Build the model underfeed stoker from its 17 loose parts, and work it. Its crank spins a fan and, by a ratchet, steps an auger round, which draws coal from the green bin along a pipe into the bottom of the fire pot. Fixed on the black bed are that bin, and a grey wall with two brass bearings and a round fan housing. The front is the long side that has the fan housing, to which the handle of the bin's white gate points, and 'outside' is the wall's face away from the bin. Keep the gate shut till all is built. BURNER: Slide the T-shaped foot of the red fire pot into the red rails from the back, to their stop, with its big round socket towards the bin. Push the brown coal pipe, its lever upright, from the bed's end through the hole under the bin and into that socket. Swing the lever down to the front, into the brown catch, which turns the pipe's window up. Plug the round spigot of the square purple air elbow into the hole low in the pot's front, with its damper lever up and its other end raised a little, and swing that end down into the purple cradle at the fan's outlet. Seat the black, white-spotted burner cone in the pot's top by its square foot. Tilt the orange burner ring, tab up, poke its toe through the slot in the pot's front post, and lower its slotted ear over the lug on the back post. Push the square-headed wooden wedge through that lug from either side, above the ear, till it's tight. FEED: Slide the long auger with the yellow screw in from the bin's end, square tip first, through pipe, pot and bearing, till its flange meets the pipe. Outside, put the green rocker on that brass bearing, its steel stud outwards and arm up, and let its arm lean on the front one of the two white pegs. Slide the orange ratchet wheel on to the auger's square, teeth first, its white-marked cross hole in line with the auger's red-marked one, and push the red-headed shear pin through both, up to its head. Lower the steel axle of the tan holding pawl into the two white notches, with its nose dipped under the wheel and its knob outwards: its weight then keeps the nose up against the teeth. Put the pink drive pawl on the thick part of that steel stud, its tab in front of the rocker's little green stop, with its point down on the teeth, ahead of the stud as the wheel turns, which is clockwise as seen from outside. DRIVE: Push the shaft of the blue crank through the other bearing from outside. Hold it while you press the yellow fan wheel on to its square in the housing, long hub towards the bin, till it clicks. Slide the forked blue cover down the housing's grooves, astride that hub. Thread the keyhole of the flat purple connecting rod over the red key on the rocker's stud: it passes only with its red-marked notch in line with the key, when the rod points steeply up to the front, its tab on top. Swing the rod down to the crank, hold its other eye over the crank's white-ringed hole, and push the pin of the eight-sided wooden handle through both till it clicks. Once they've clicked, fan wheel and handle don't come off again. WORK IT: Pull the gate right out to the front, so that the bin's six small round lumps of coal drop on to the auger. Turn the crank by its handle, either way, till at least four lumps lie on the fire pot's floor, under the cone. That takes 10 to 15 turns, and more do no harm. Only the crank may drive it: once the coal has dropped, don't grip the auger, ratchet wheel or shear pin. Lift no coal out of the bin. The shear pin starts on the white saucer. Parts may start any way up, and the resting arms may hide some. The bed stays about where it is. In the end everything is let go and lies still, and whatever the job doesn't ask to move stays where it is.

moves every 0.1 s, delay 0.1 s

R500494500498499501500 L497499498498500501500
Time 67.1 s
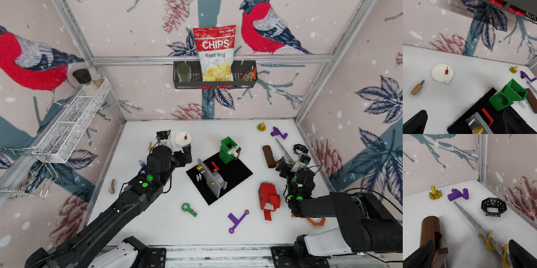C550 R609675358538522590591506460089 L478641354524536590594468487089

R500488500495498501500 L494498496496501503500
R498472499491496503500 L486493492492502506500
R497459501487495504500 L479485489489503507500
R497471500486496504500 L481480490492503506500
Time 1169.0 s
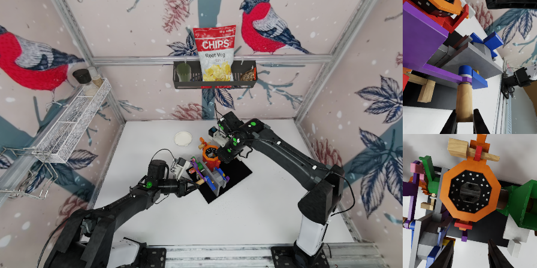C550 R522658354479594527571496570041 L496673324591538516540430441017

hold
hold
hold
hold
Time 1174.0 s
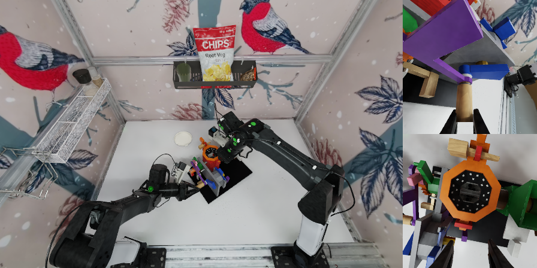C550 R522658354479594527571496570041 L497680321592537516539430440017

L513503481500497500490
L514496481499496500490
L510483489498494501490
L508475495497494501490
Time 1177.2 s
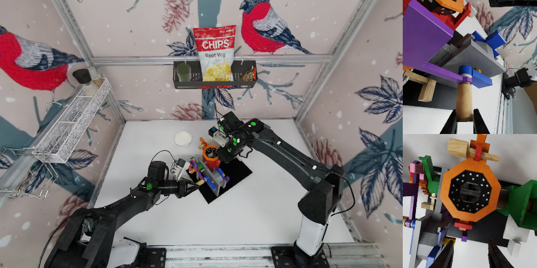C550 R522658354479594527571496570041 L496674324591538517540430441017

L501511497499500500490
L500511497
L500510497
L500509497497499500490
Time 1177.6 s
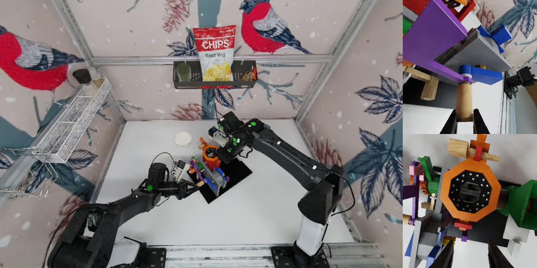C550 R522658354479594527571496570041 L496677324591537517540430440017

L500507498
L500505499497499501490
L500502501498500501490
L499498503500500500490
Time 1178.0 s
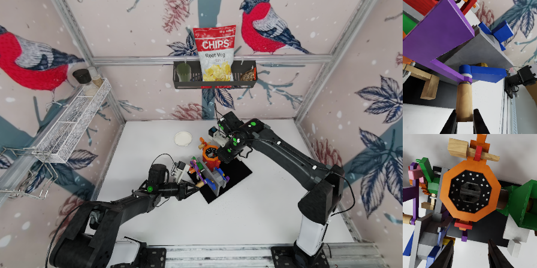C550 R522658354479594527571496570041 L496678323591537517539430440017

L499499503
L500498503
L501498502
L501498502
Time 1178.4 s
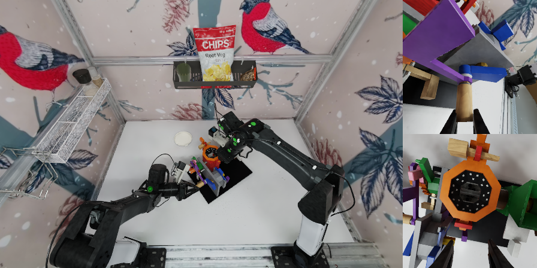C550 R522658354479594527571496570041 L496678323592537517539431439017

L501498502
L501498502
L501498502
L500498502
L500498502
L500498502
L501499502
hold
hold
L500498501
L500498501
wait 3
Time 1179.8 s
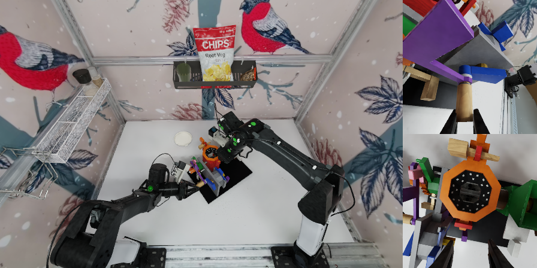C550 R522658354479594527571496570041 L496678324592537516539431439017

L505508493498499501490
L509518486497498502490
L513514480498498501490
L516506476500498500490
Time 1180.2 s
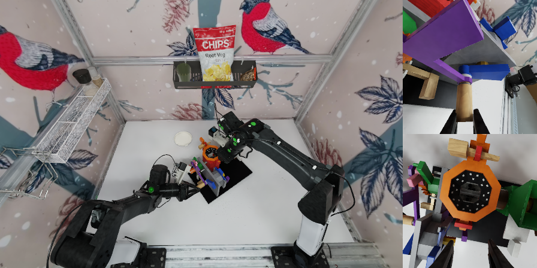C550 R522658354479594527571496570041 L498681320591538515539430441017

L513494480500496500490
L507489484499494502490
L504479494499494501490
L501470502499494501490
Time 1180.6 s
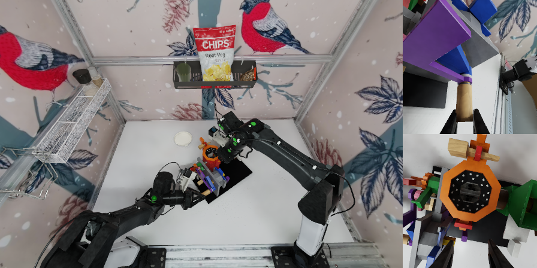C550 R522658354479594527571496570041 L502677314592536514537431438017

L495471510499496501490
L491473514500498501490
L487484519500500500490
L485491523501501500490
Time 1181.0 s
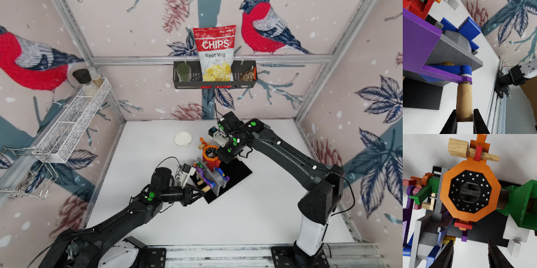C550 R522658354479594527571496570041 L501669317591538517540430441017

L486502524502502499490
L488509522504502499490
L492521512504502499490
L495531503503502500490
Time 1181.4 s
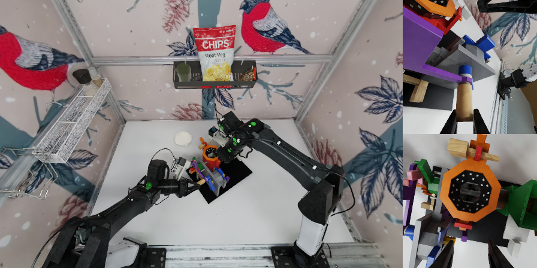C550 R522658354479594527571496570041 L496672324591538516540429442017

L498523499503502499490
L503521492502501500490
L507519490502499500490
L512515484503498500490
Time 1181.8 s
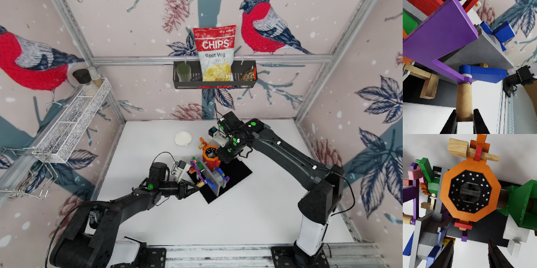C550 R522658354479594527571496570041 L496678323591538515539429441017

L515510480502497500490
L513498480501496500490
L509493483499493501490
L506481492499493501490
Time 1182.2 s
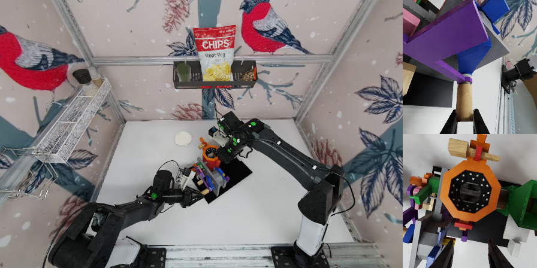C550 R522658354479594527571496570041 L502679315592536513536430438017

L505472499500493501490
L498470506500496501490
L493471511500498501490
L488480518
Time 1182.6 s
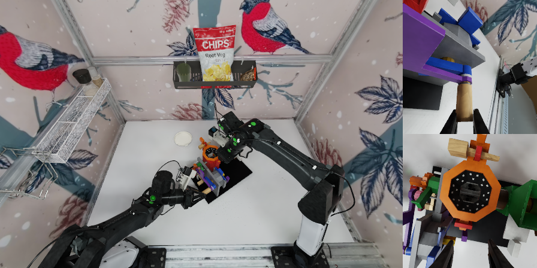C550 R522658354479594527571496570041 L502672314591537516539431439017

L486486522500500500490
L485496525502501499490
L487504525504502499490
L489518516503502500490
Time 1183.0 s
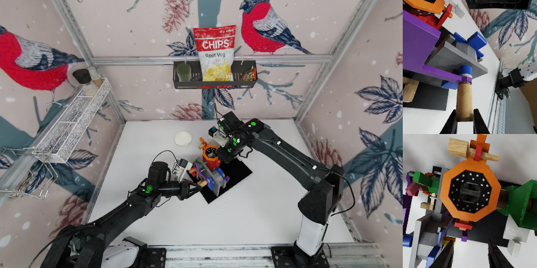C550 R522658354479594527571496570041 L498669321591537516539429442017

L492529507502501500490
L499531498502501500490
L505532492501500500490
L510520486503499500490
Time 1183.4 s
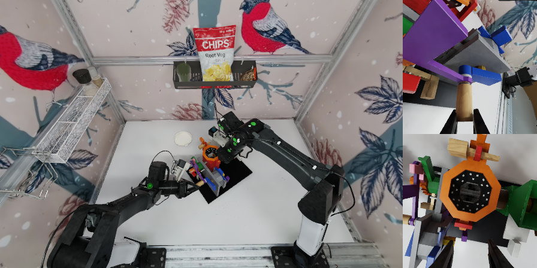C550 R522658354479594527571496570041 L496678323591538515539428442017

L513511484504497500490
L513502481503496500490
L511495482502495500490
L508483490501493501490
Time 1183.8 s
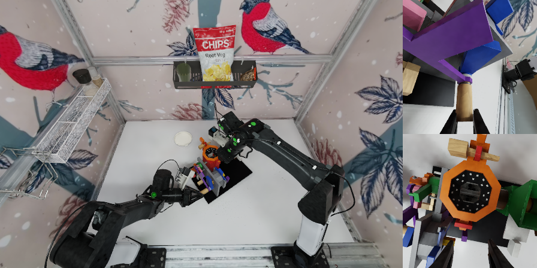C550 R522658354479594527571496570041 L501680316592537513537430439017

L507474496500493500490
L501471503500495501490
L496470508500497501490
L491478515
